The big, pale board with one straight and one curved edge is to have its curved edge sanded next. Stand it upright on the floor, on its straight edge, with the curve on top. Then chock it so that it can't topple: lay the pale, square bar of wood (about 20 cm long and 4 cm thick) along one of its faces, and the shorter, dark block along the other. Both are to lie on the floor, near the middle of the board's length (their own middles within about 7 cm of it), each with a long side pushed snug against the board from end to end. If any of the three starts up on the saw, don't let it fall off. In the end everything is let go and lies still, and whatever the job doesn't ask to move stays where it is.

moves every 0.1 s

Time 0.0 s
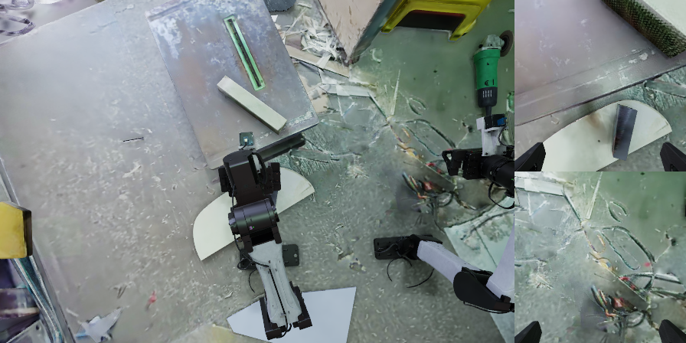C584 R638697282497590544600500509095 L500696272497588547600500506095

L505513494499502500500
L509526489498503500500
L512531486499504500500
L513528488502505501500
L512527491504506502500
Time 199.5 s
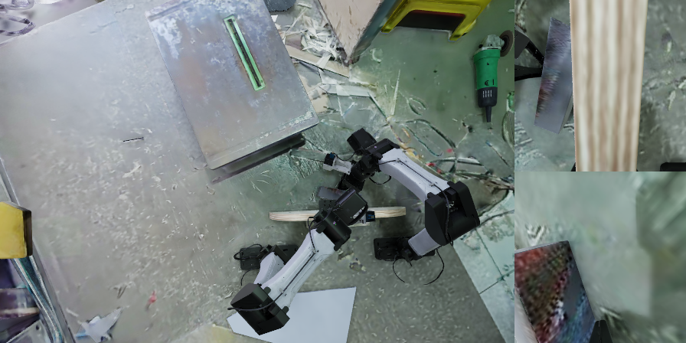C584 R577768260465583456543556571000 L564742240527596505504504400021

R493492470491502504500 L500502497
R495492468489502503500 L500502497
R496491465487501502500 L500502497
R498491464485501501500 L500502497
R500491465485501500500 L501502497
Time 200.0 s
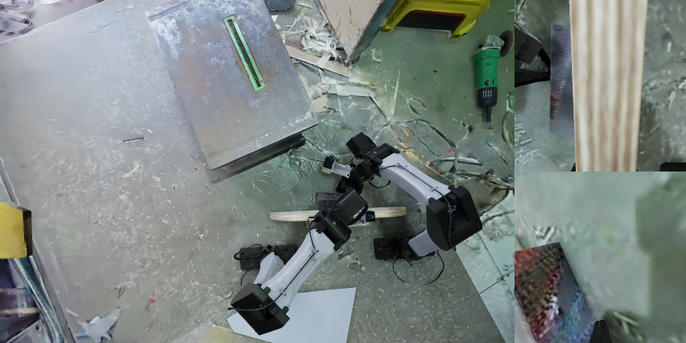C584 R575767258463583457543556571000 L564742240527596505504504400021

R501491467485501500500 L501502497
R501491469486501500500 L500502497
R501491471487501500500 L500502497
R501492474488501501500 L500502497
R500492476489501501500 L500502497
R499492480490501501500 L500502497
R498493483491501502500 L500502497
R498493483492501502500 L500502497
R498493483492501502500 L500502497
R498493483492501502500 L501502497
R498493483492501502500 L500502497
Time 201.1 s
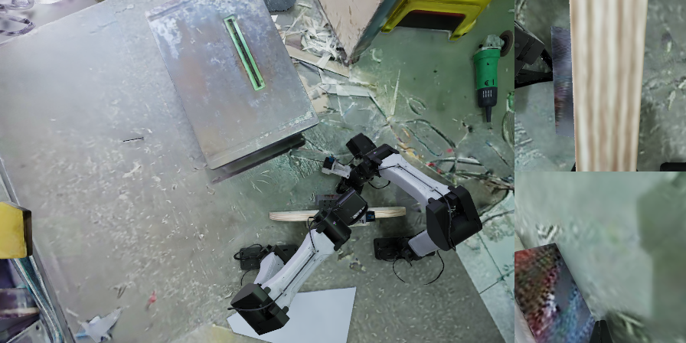C584 R575767257463582456543557570000 L564742240527596505504504400021

R498493483492501502500 L500502497
R498493483492501502500 L500502497
R499494485493501501500 L501502497
R500495488494500500500 L500502497
R502497489495500499500 L500502497
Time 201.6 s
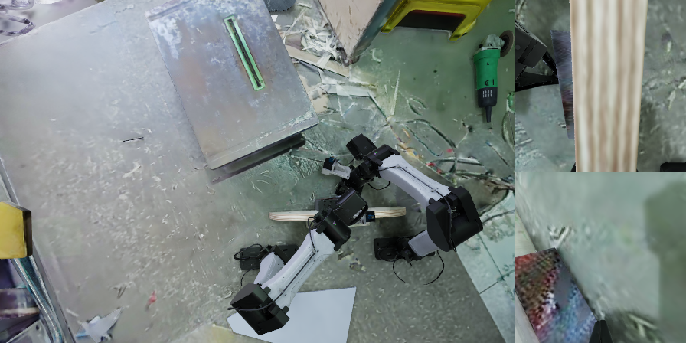C584 R574766256461580455542560568000 L564742240527596505504504400021

R502497490495500499500 L500502497
R502497489495500499500 L500502497
R502497489495500499500 L500502497
R502497490495500499500 L501502497
R502497490495500499500 L501502497
R502497490495500499500 L500502497
R502497489495500499500 L500502497
R502497490495499499500 L500502497
R502497490495500499500 L500502497
R502497490495500499500 L500501500500500500490
R502497490495500499500 L500501502501501500490
R502497490495500499500 L500501501501501500540
R502497490495500499500 L500501501501501500540
R502497490495500499500 L500501499500501500540
R502498492497500499500 L498500490495500500512
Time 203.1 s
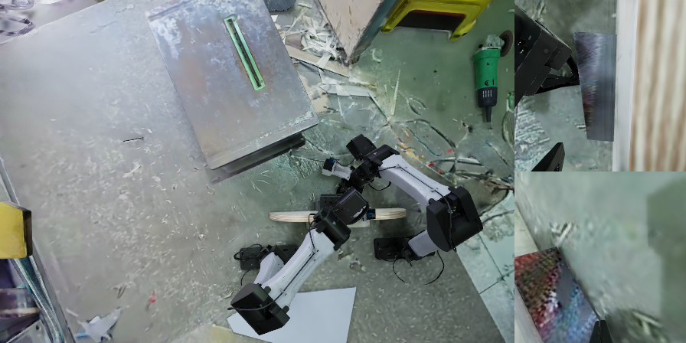C584 R574766255461579453542561567000 L565743244527595514503514401066

R501498493 L498500485492500500506
R501498494 L497501483490500500500
R500498496 L497501482490500500500
R500499496 L497501482490500500500
R500498496 L496489482490500500506
R500498496 L496478482490500500506
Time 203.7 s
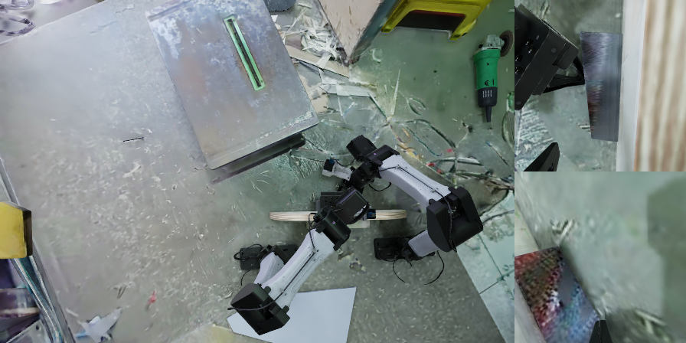C584 R575766255461579453543561567000 L565742245526595515502515401073

R499498504 L495467481490500499509
R499497512500499500500 L494462480489500499506
R498497521 L492462477489500500508
R496500529503499501500 L490462475488500501505
R497501536505500502514 L488462474488500501500
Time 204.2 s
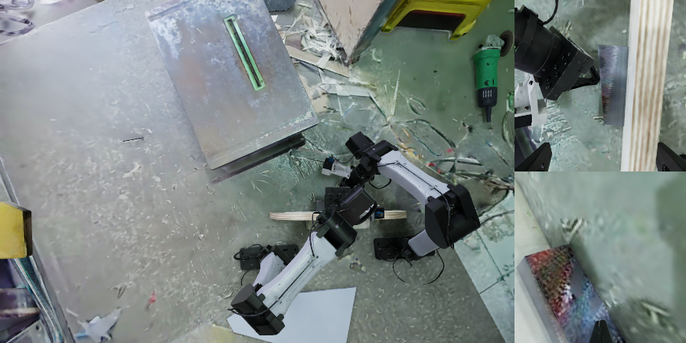C584 R575763255463577448544564563002 L565727247529594518503518402084

R499499541508500503508 L486463472487500502500
R499501537509500503500 L486477472486500503500
R502496535509499503513 L486477471485500503500
R505491535509498502516 L484475470485500503500
R506491535509499502526 L487478472486500502500
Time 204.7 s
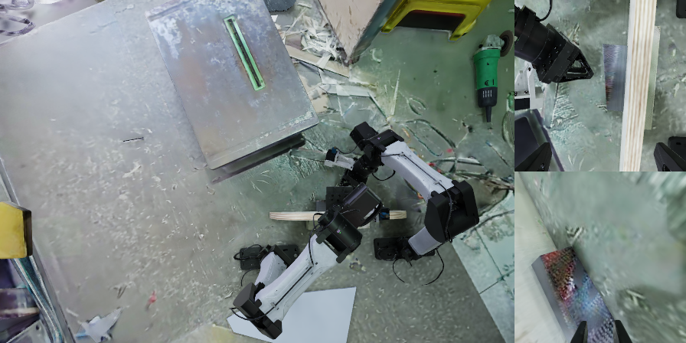C584 R575757262461576449543564563026 L563715247528594518503518402084

R506494533509499502518 L490487472487501501500
R506500527508498501510 L491498471486501502500
R504502526508498501500 L492500473486500502500
R504503527509498501500 L494499474487500501500
R504504528509498500500 L495499475487500500500
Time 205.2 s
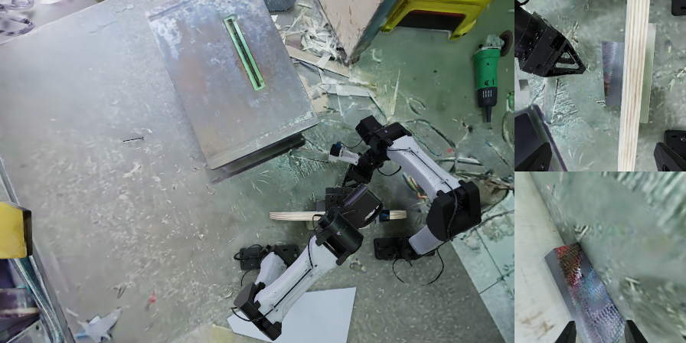C584 R577752264460576448542565562040 L562714246527595517503517401084

R504504528509499500500 L495498476488500500500
R503507528510499500500 L495498476488500500500
R503510526510499500500 L495498476488500500500
R502511525510498500500 L495498476488500500500
R502512526510498500500 L495498476488500500500
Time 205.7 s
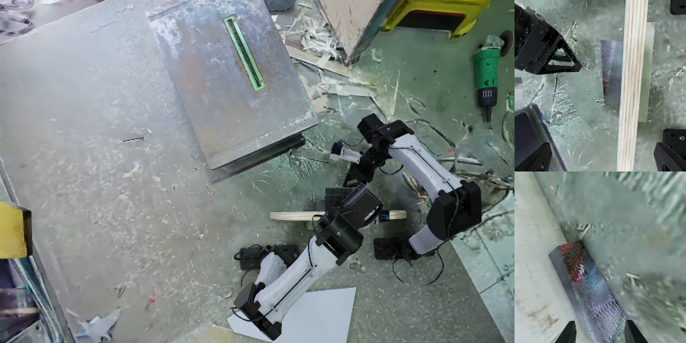C584 R578751264460575447543566562040 L561714245526595516502515401084

R502512526510499500500 L496498477488500499500
R501512526510499500500 L497499480490500499500
R501512526510499500500 L497500484492500500500
R501512526510499500500 L497501488493499501500
R501512526511499500500 L497500489494499501500
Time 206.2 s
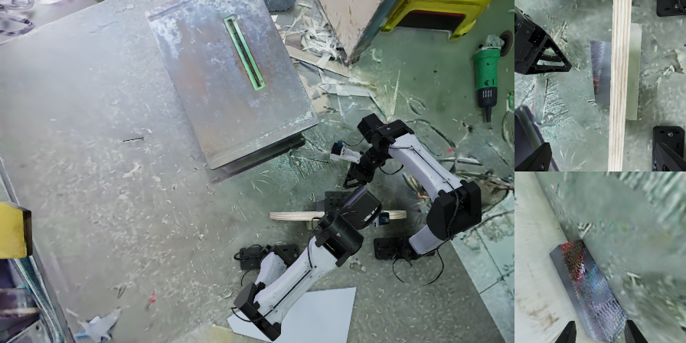C584 R578751264461575447542566562040 L561713242527596511502511401084

R501513527511499500500 L497500489494499500500
R501513526511499500500 L497501489494499500500
R501513527511499501500 L497501489495499500500
R501513527511499501500 L497501490495499501500
R501513526511499500500 L497501490495499501500
R501513526511499500500 L496501490495499501500
R501513526510499500500 L496501490495499501500
R501513526510499501500 L496501490495500501500
R500513526511499501500 L497501490495500501500
R501512526511499501500 L497501490495499501500
R500500500500500500500 L500500500500500500500
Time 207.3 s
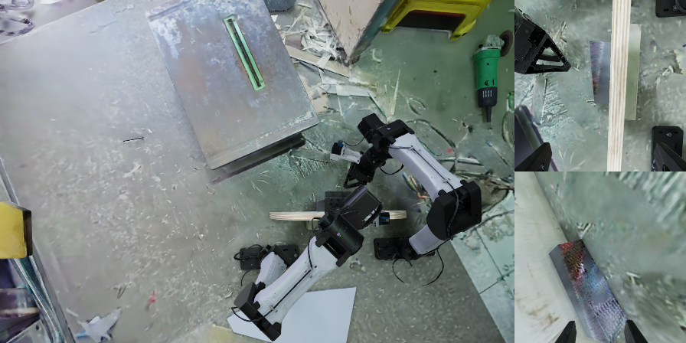C584 R578751264461575447543566562040 L561713242527596511502510401084

hold
R500501503
R498503511505500501500 L499500498
R497505515508500502500 L499501497
R497506516508500502500 L498501497
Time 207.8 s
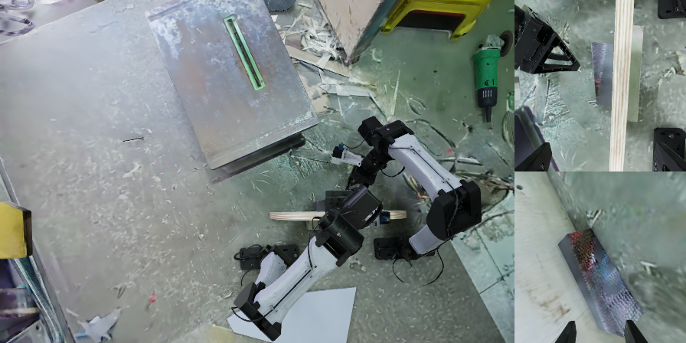C584 R579749260462572442544570557040 L562713243528595512502511401084

R497506517509500502500 L498501497
R497506517509500502500 L498501497
R497506518509500502500 L498501497
R497506517509500502500 L498501497
R497506518509500502500 L499501497
R497506518509500502500 L499501497
R497506518509500502500 L499501497
R497506518509500502500 L498501497
R497506518509500502500 L499501497
R497506518509500502500 L498501497
R497506516509500502500 L498501497
R498505514507500502500 L499501497
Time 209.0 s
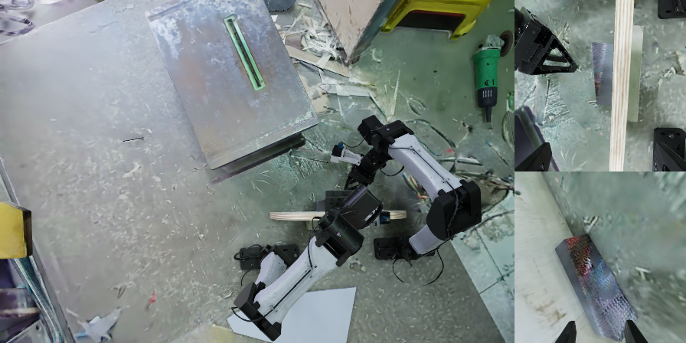C584 R578750262461573444543568559040 L562713243528595512502511401084

R499503510505500501500 L499501497
R500502508504499500500 L499501497
R500501506503499500500 L499501497
R501501506503499500500 L498501497
R501502506 L499501497
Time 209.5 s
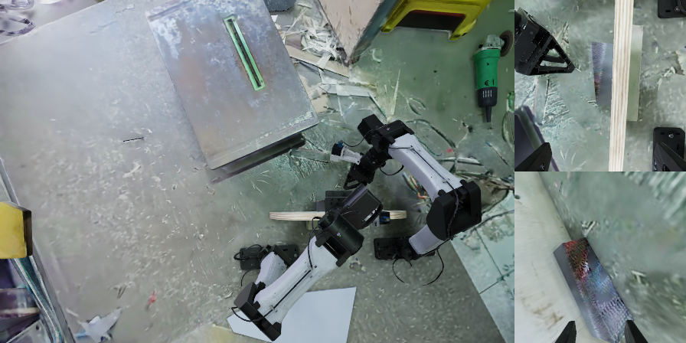C584 R578750263460574445543568560040 L562713243528595511502511401084

R501502505 L499501498
R501502505 L499500498
R501502505
R501502505
R501502505
R501502505
R501502503
R501502502
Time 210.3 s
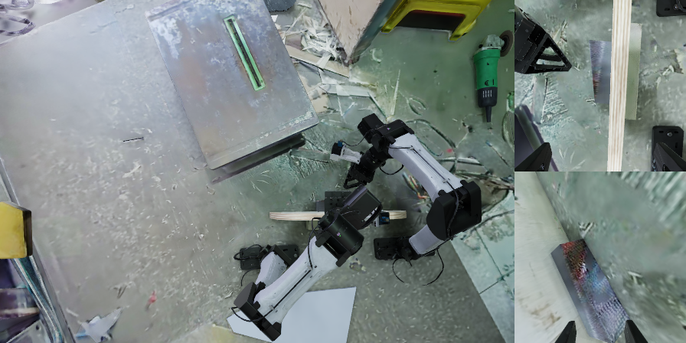C584 R578750264461575447543566561040 L561713242527596511502511401084

R501502501
hold
hold
hold
hold
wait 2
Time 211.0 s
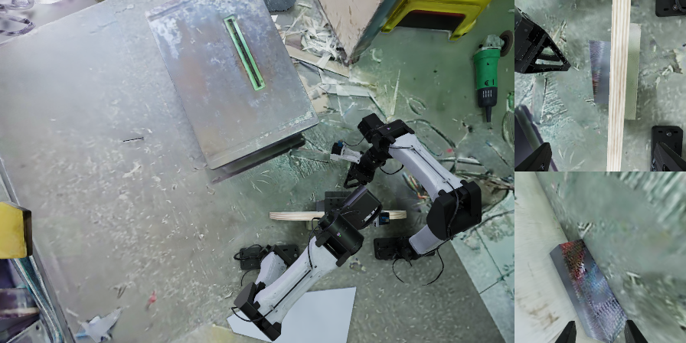C584 R578751264461575447542566562040 L561713242527596510502510401084

hold
hold
hold
hold
hold
